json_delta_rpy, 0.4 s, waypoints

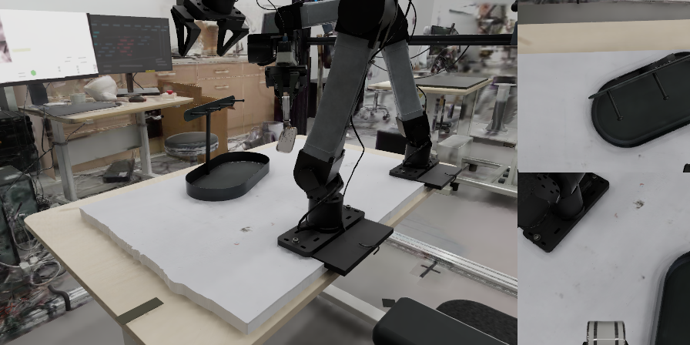R 212 83 196, -45 56 -69, 80 60 -4, 15. L 274 271 318, 52 0 -86, -2 -100 -1, 92. Camera -306 743 327, 64 -69 -34, -74 -68 0

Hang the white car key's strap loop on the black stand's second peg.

{"right": {"position": {"x": 29.6, "y": 5.4, "z": 76.0}, "rotation": {"roll": 12.2, "pitch": 9.4, "yaw": -14.2}, "grip": 0.01}, "left": {"position": {"x": -7.1, "y": -25.8, "z": -4.3}, "rotation": {"roll": 0.1, "pitch": -6.1, "yaw": 0.8}, "grip": 0.91}}
